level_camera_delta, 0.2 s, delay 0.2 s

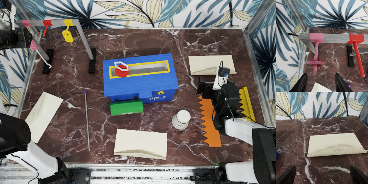R 302 767 387, 2 39 92, 100 4 -4, 95. L -430 576 470, -4 75 66, 100 2 4, 51. Camera 867, -2 92 40, 100 2 0

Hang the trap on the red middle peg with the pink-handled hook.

L496502500499498500499
